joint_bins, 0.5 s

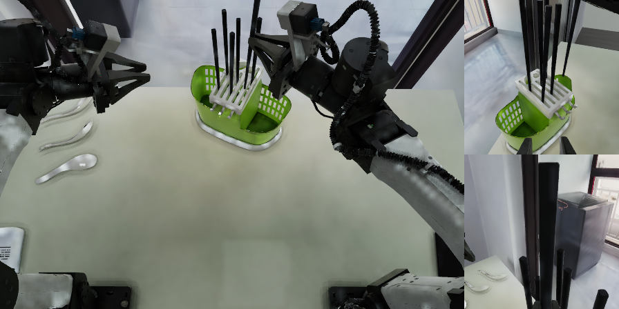R joints 27 83 67 15 -23 -1, 388 -40 379, 65 76 -1, 76 -65 1, 6. L joints 0 85 75 -26 64 33, 371 160 317, 36 -90 -26, -93 -37 0, 20. Camera -21 2 840, 41 -1 -91, 0 -100 1

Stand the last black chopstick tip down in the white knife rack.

126 131 118 140 127 132 0 128 128 128 128 128 128 56
